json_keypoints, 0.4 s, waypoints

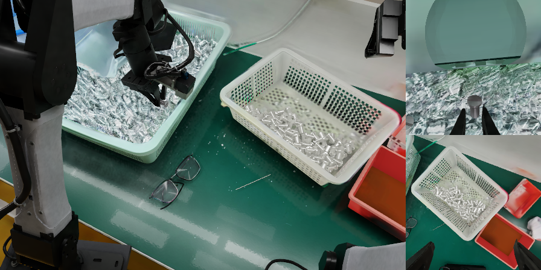R 271 -272 315, 47 2 -88, 1 -100 -1, 92. L 370 124 64, -8 -20 -98, -91 41 -1, 17. Camera -105 -29 611, 57 6 -82, 10 -99 0
{"right": {"points": [214.6, -273.8, 421.0, 270.3, -215.7, 315.9, 271.8, -327.5, 314.4]}, "left": {"points": [380.2, 148.5, 181.3, 353.3, 131.6, 64.1, 386.8, 116.4, 64.4]}}

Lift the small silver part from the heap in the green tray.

{"left": {"points": [379.4, 149.3, 177.5, 357.6, 129.9, 60.6, 377.6, 121.0, 60.4]}}
